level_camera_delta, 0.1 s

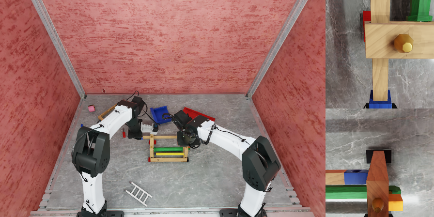R 125 786 424, -1 97 26, 100 0 2, 16. L -116 797 462, 12 99 1, 2 1 -100, 17. Camera 885, 1 77 64, 100 -1 0

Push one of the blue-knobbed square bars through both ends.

R500500500500500500484 L510500500500500499483
